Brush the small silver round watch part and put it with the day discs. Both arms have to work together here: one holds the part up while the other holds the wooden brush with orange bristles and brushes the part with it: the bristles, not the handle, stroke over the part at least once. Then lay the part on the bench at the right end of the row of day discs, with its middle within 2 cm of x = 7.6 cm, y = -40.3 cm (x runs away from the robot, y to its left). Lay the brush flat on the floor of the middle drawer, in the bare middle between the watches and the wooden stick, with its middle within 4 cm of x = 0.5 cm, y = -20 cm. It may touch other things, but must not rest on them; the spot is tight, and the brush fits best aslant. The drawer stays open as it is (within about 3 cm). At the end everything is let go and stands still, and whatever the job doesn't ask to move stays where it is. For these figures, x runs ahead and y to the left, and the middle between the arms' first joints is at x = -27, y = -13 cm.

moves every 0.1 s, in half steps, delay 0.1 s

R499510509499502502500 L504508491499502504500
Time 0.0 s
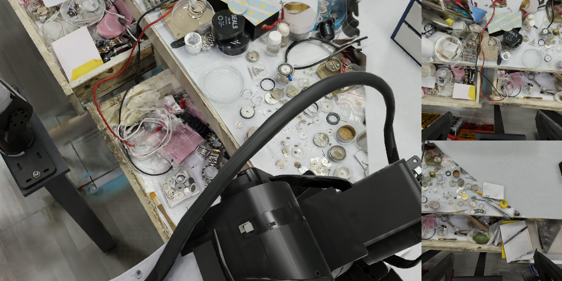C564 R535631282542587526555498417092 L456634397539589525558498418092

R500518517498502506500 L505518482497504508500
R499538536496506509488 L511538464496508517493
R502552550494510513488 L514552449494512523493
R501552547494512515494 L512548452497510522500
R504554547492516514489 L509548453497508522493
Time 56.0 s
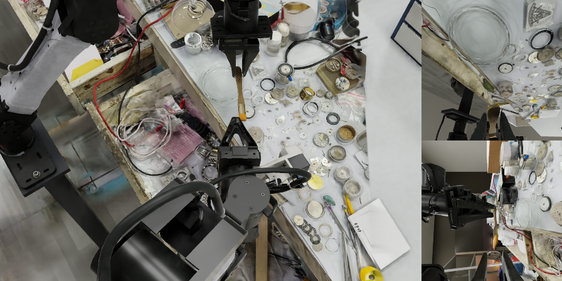C564 R509679345500509600498600491016 L510683370502593462600501506013

R500502493 L500498507
R499502487 L500496514
R501500467494498498500 L497492532501506498500
R506498450491496496500 L491492547505510493500
R503486461497496493500 L492496543505508493500
R494478481504494491500 L492500536503506495500
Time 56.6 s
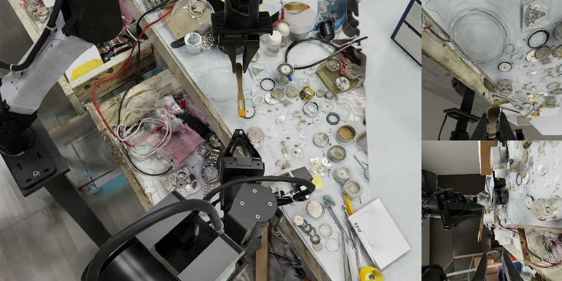C564 R511681340502515599496599485016 L510681372502592462600500504013

R487490494502492497500 L494502523504504498500
R492492494 L495502518
R495492497 L495502518
R497490498 L495502518
R497492498 L496502517
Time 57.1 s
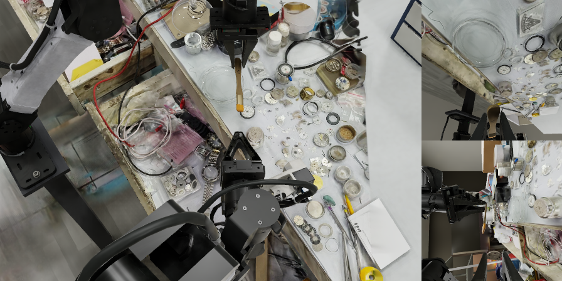C564 R510680339499514599499599486016 L509681374503593462600498503013

R500496497 L496502512
L498502506
L498502503
hold
hold
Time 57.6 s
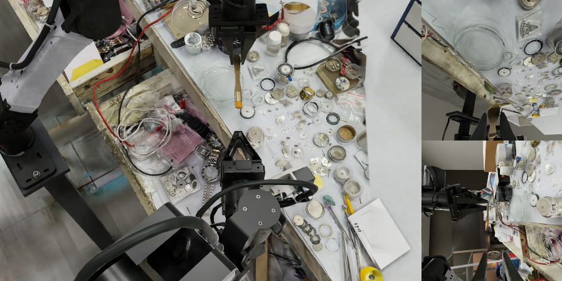C564 R510679339498513599499599487016 L509681375503593463600497502013

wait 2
R502502497496500499500 L497500498500504500500
R506502495491498499500 L494500498503510500500
R515496489485492494500 L488500496507522497500
R525488486480486486500 L480498493511532495500
R536472486479480478500 L474496489513542495500
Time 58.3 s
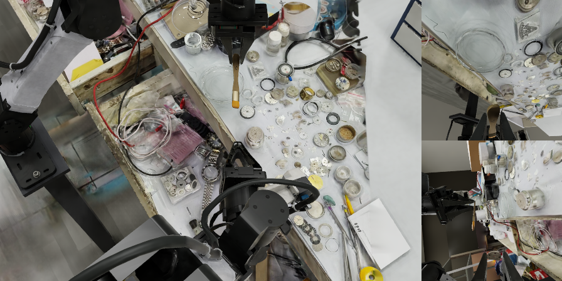C564 R510685335496527596491596473016 L508682376501593464600498497013

R541464487479474471500 L469482488517550490500
R544464487478472465500 L473466486519556484500
R546466486480470462500 L475460483521558481500
R551470487479468461500 L475464483520558482500
R555478485476468461500 L473470483520558485500
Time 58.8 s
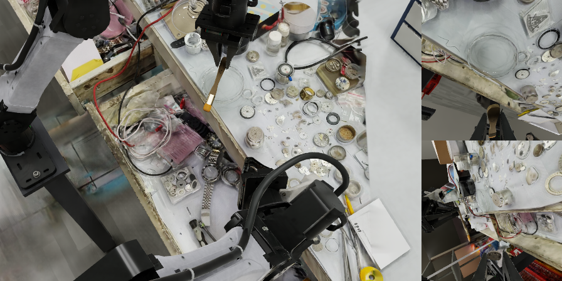C564 R515685328484551584496585447016 L502683375494596472595497469013

R559494483473468462500 L472474485519558487500
R561504477469468464500 L472474485520558485500
R563510473468468465500 L474472482520560485500
R564512472466468464500 L473472479518560485500
R565516467466468464500 L476474478516560487500
